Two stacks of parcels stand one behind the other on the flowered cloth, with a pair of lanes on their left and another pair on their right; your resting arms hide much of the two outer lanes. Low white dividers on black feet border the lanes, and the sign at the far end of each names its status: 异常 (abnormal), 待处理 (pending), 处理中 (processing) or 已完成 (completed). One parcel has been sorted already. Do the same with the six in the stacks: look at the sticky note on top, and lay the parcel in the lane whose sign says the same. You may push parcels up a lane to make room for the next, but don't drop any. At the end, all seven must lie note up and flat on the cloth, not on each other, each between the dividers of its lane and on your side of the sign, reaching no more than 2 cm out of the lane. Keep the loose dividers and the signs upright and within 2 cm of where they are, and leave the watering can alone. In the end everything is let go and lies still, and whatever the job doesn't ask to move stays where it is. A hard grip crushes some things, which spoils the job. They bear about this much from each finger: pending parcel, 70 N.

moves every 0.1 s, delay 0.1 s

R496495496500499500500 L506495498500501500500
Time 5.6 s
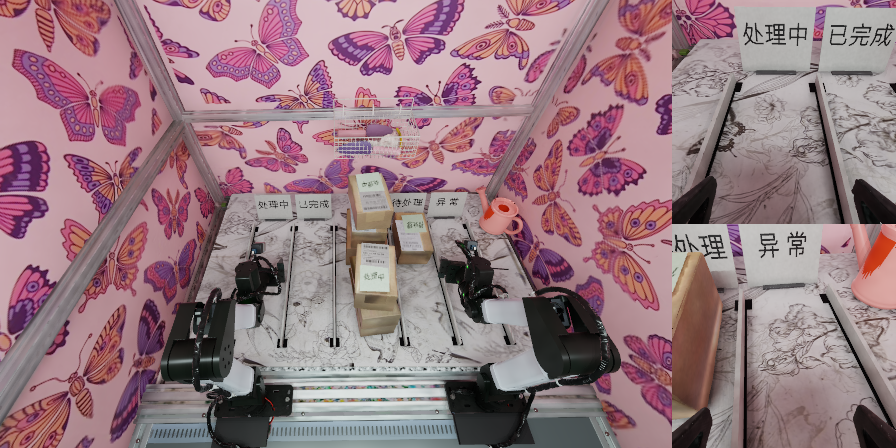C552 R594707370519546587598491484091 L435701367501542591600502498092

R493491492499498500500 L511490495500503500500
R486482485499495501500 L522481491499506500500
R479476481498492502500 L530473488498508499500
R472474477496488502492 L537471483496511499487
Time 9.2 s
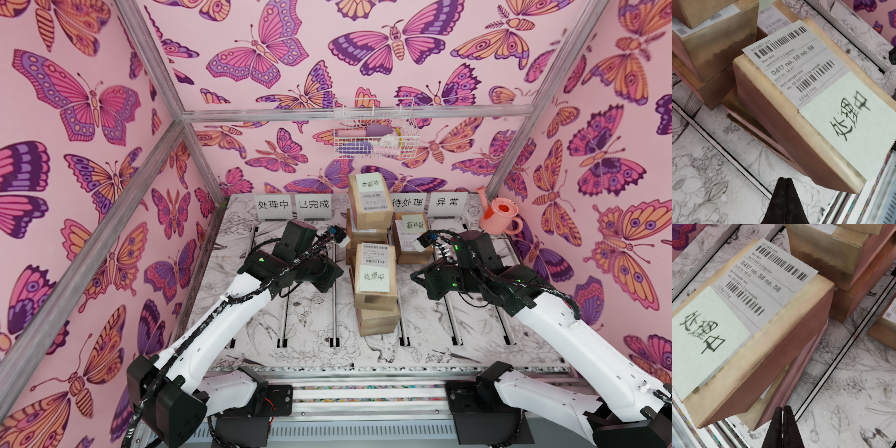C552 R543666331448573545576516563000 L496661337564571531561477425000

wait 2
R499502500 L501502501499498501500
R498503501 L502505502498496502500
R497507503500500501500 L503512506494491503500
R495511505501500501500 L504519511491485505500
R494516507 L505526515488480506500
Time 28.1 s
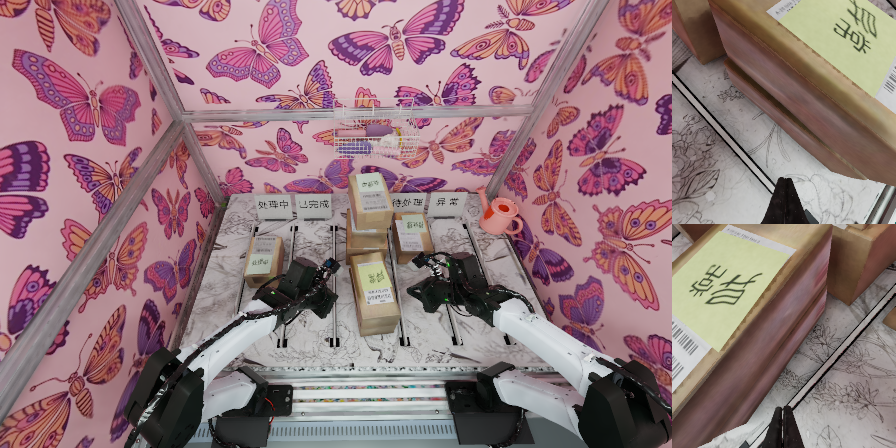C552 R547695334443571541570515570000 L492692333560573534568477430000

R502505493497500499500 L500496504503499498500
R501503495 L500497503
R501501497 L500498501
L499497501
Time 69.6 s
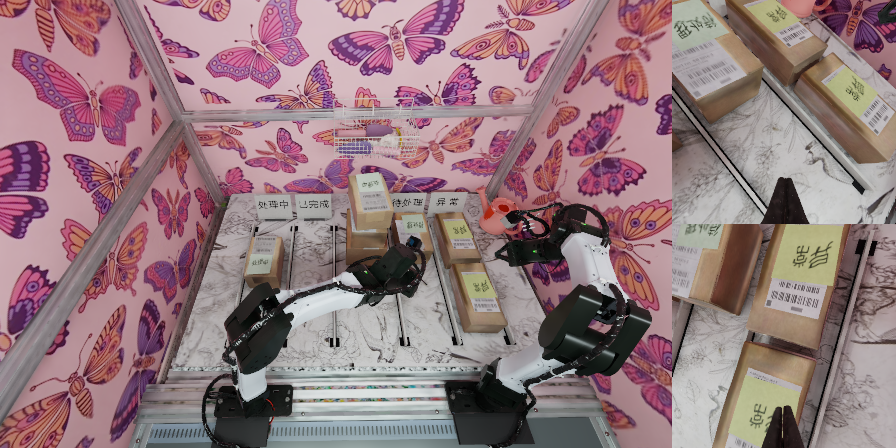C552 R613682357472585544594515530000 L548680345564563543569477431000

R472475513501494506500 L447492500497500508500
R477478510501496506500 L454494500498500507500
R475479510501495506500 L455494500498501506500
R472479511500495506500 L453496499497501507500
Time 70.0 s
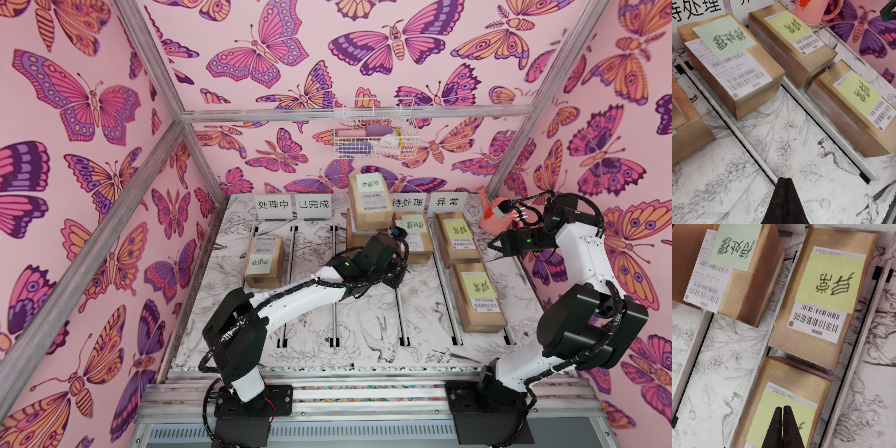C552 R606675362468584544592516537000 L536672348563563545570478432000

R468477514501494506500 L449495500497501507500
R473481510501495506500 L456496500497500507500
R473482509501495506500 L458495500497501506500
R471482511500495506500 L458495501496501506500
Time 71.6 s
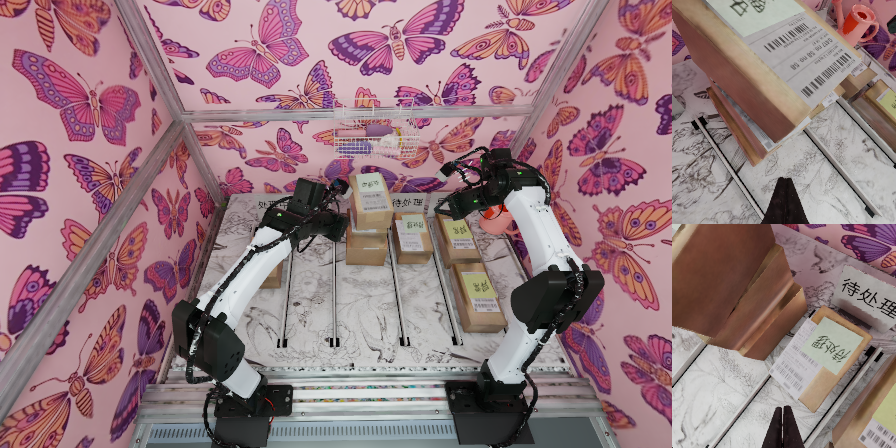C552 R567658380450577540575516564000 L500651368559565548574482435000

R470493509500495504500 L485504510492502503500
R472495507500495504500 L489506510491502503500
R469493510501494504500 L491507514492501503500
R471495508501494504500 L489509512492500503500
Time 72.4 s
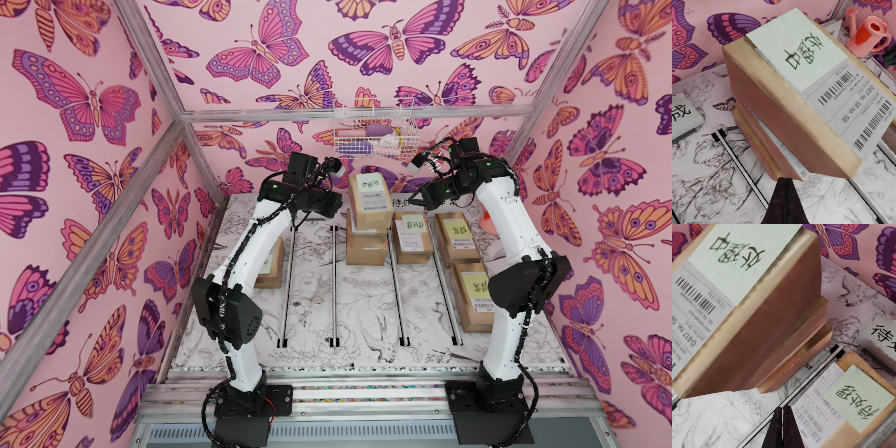C552 R549655387443573537566514574000 L496647383558566548575481436000

R488503501500496503500 L497517498492500502500
R488504502500496503500 L498516498493499502500
R488505503500496504500 L498514498493499502500
R488505504501496504500 L498513498493499502500
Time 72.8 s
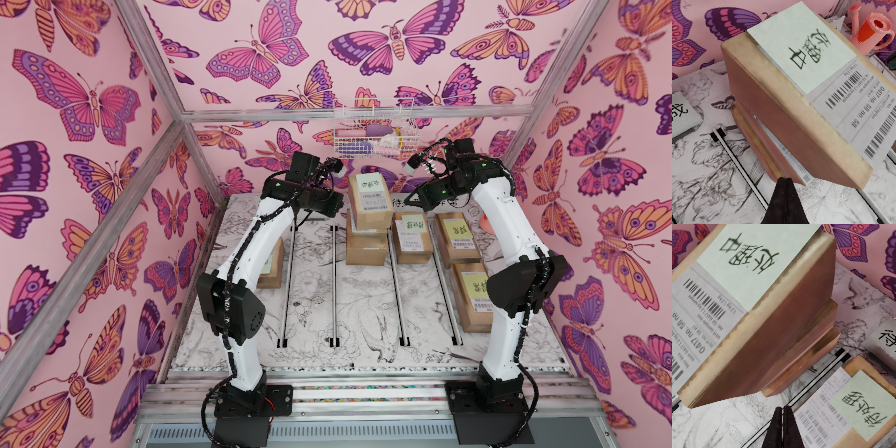C552 R546656387442573535564515575000 L496649384557568546575480437000

R490503503501497503500 L497512498494499502500
R493503502501497503500 L496512495494499502500
R495502502500498503500 L495512493494499502500
R496502502500498502500 L495512493494499502500
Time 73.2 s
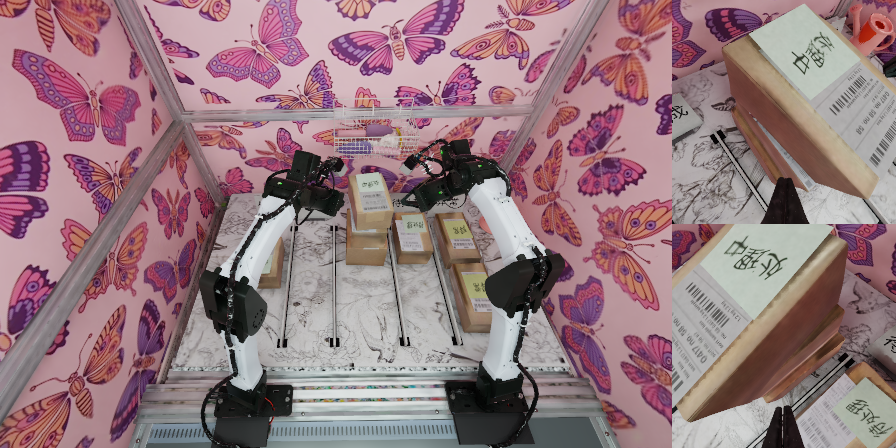C552 R544657387440572535563515577000 L497649386557568546575480437000

R497500501 L495512493494499502500
R497500502 L495512493494499502500
R497500501 L495511493494499502500
R498499501 L496510495495499502500
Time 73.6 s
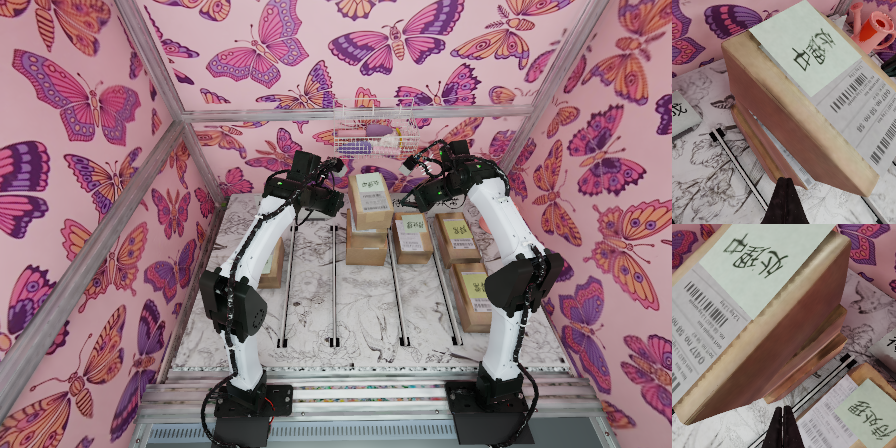C552 R543658387440572534562516577000 L497650385557569545575479437000

R499497501 L496508496496499501500
R500497501 L497506498
R500498501 L498504500
hold
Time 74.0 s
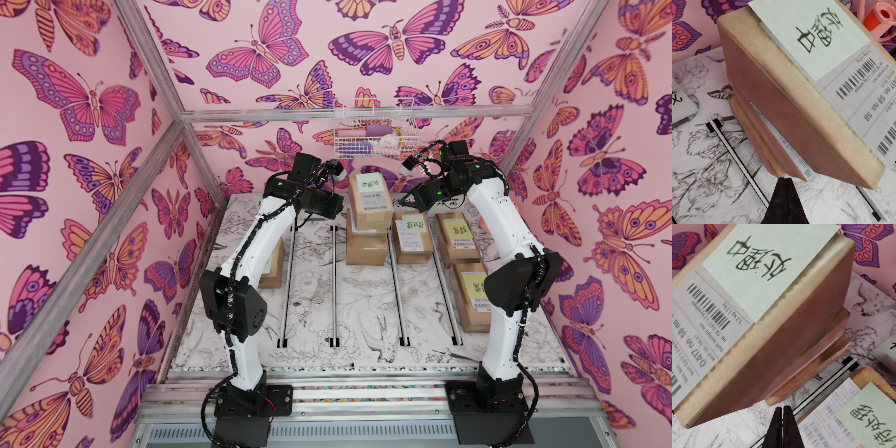C552 R543657387439571533561516578000 L496652384556571542576477439000

L500498501
L500498501
L500498501
L500498501
L500498501
L500498501
L500498501
L500498501
L500498501
L500498501
L500498501
L500498501
L500498501
hold
R500501500 L501500503500498500500
R498501501 L502501505500495500500
R496502502501500501500 L504504509498488501500
R493503503 L506508513497483502500
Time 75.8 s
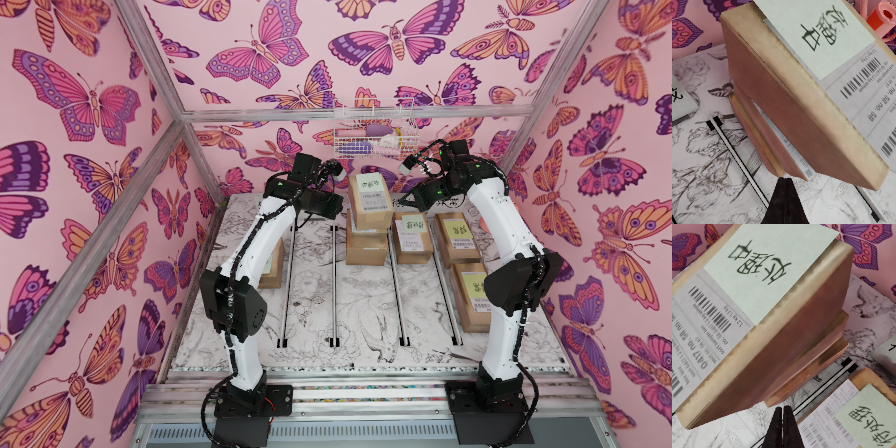C552 R543657388438571534561516578000 L496652384555572543577477441000

R491504504503500502500 L509511515496478502500
R489505503503500502500 L511512517496476502500
R492504502 L506508514497481502500
R493495502504501502500 L504506514497480502500
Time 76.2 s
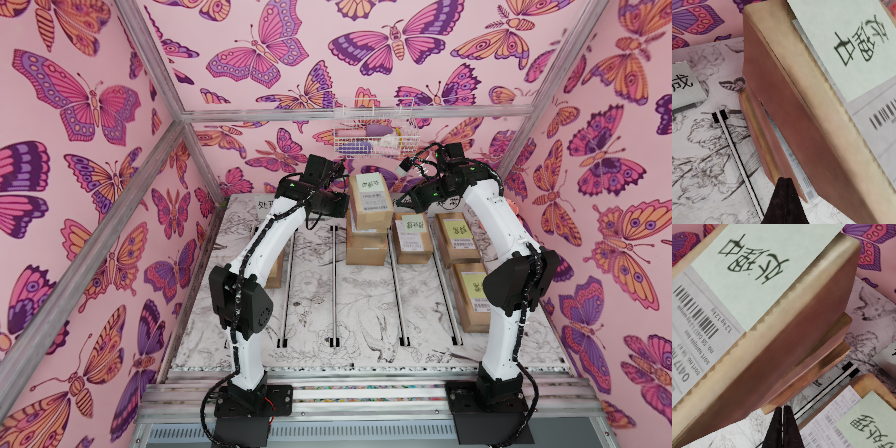C552 R541660389438571534560516578000 L499656387545575549587476457000

R494491502505501503500 L502505512497480502500
R494492500504501502500 L502505508497482502500
R494491498503501502500 L503509503495482503500
R493488497504500503500 L502510502494482503500
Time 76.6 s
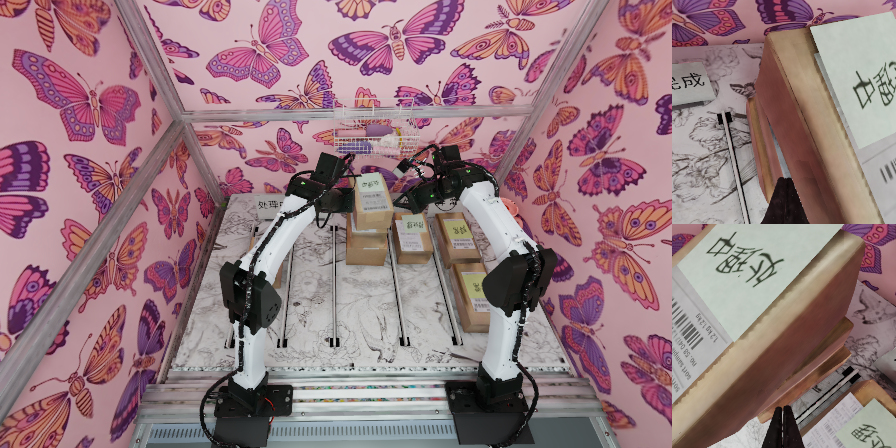C552 R539662391437569535560515578000 L501656390537575555593475472000

R494489496504500503500 L503509503494482503500
R493489495504501502500 L503510501494483503500
R492486494505501503500 L502510499494485504500
R493482494505500502500 L499510496495489504500
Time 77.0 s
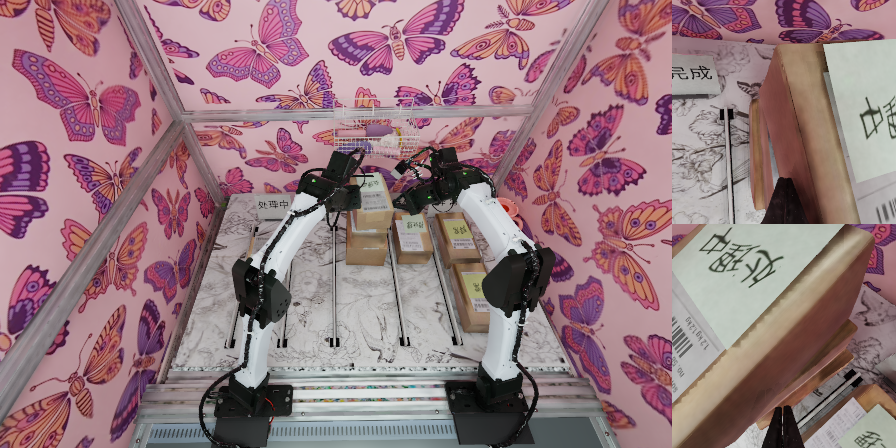C552 R538664391437569535560515578000 L503656392529577557595474485000

R497481495505501502500 L497510495496493504500
R499482497504501502500 L496510494496496504500
R500483497504501502500 L497508496497497504500
R500483496504501501500 L498508496497498504500
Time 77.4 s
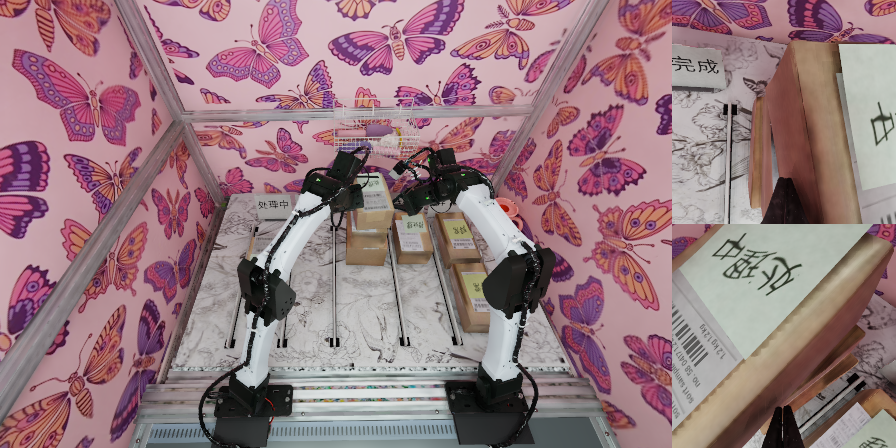C552 R537663391436568536560515579000 L503656392524578557597475494000

R500484496504501501500 L499507497498499503500
R500490497 L500507497498499503500
L500505498
R499506501 L499504498
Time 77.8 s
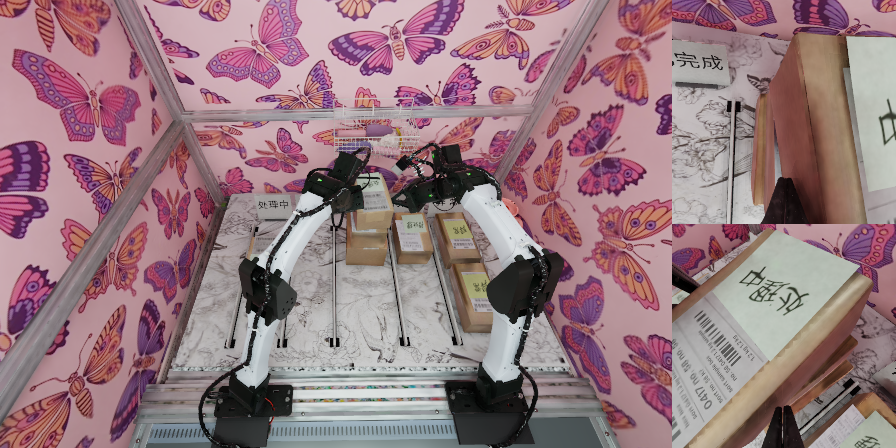C552 R537657390435565539560512579000 L503657391522580557597477496000

R500509501 L500502500
R500507501
R500506501 L500498501
R500505502 L500498501
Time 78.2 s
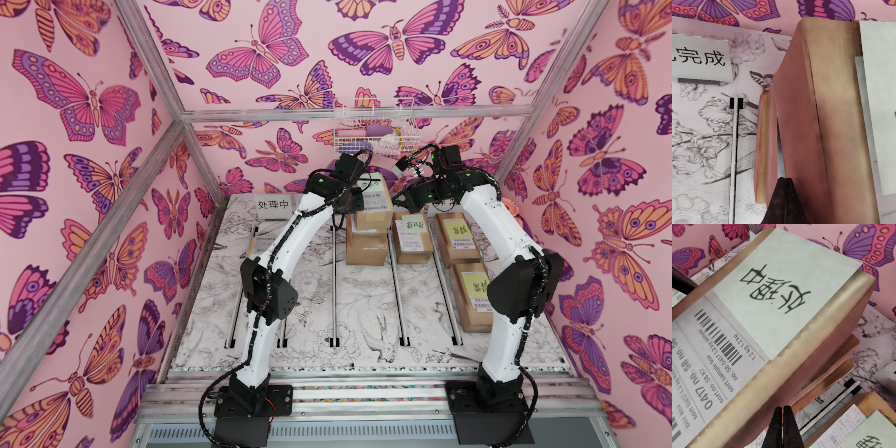C552 R536658390435565539560512579000 L503659391520581556597478496000

R500504502 L500498500
R500503501 L500498500
R500503501
R500503501
R500503501
R500503501
R500503501
R500503501
hold
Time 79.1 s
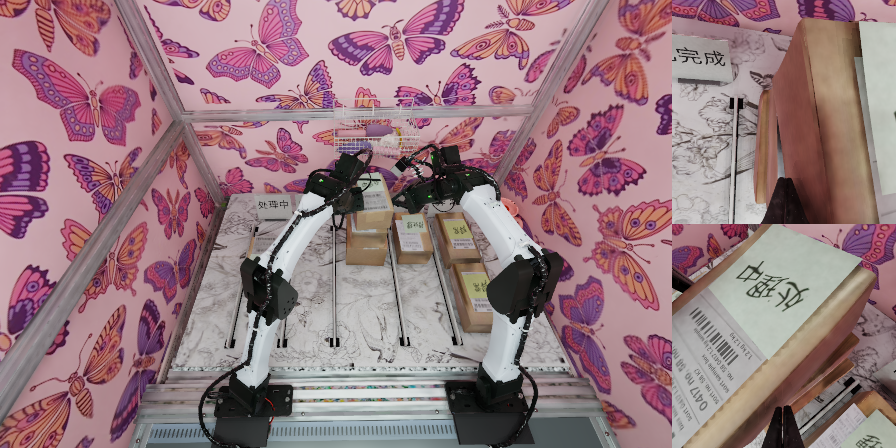C552 R536659390436566539560512579000 L503659391520581556597478496000

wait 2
R496499500 L502499501
R493499499 L505499501
R490499499 L507499501
R488499499 L509499502
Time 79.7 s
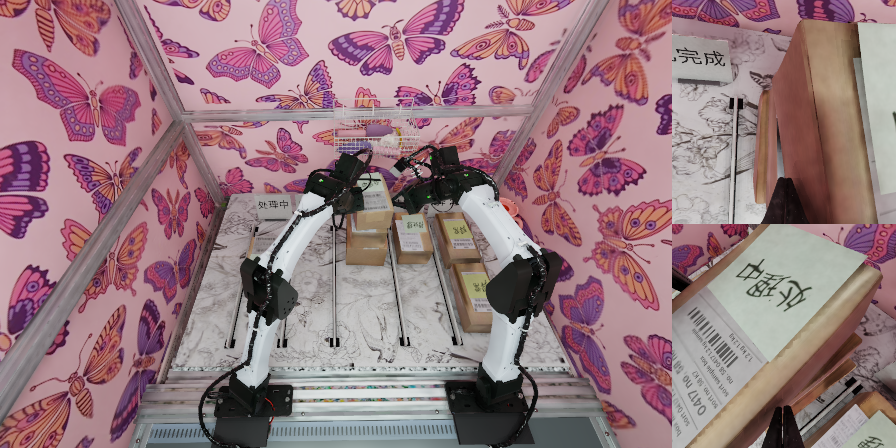C552 R536659390436566539560512579000 L503658391521580556597478496000

R485497496500498502500 L516501500500503498500
R479495492500495504500 L525503498500505495500
R475492489500492507500 L532501496500508493500
R471490486500489509500 L537499495501510490500
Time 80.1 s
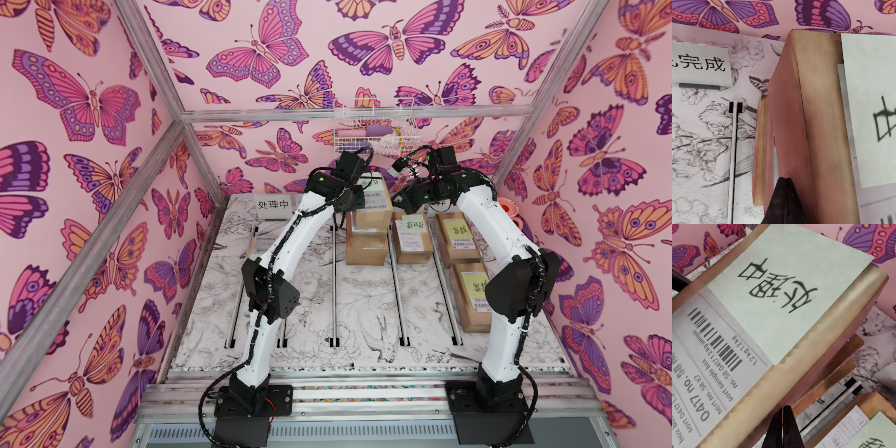C552 R535660390437567540561512578000 L503657392520579557597478496000

R471489485500488509500 L539498494501511490500
R470489484500488509500 L540498494501511489500
R470485480500488510500 L539491490502511489500
R470483477500488510500 L537485486502511488500
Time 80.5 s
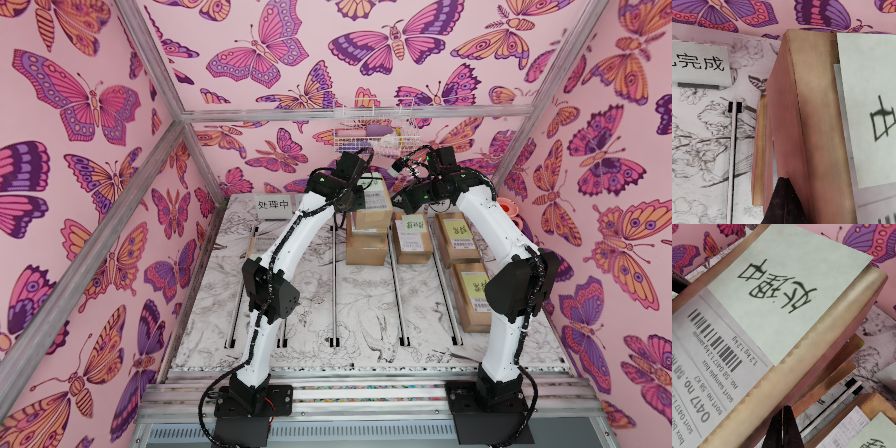C552 R535660390437567540561512578000 L504657392520579557597478496000

R471479472499488510500 L536479481502510489500
R472476468499488509500 L535476477502510489500
R472474465499489509500 L534473474502510489500
R472475465499489509500 L534474475502510489500
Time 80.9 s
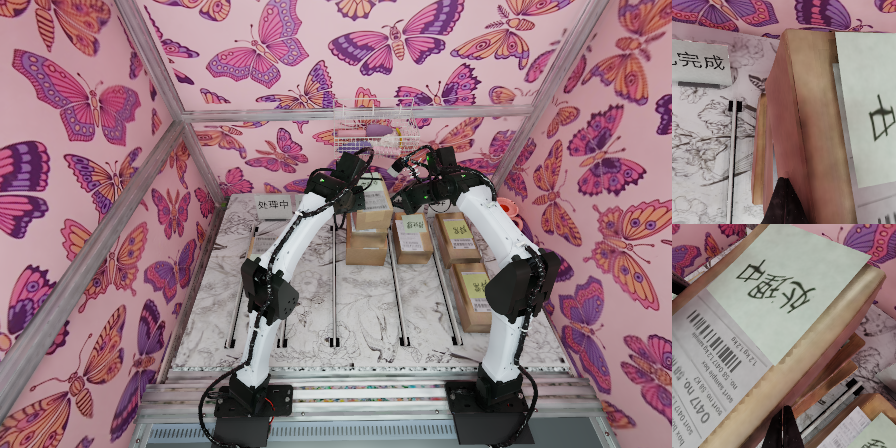C552 R534660389437567539561512578000 L504657391520580557597478497000

R473471462500489509500 L533471472503510490500
R475467460500489509500 L533468471503509489500
R475469463500489509500 L533470474504510489500
R475471468501489509500 L533473480504510489500
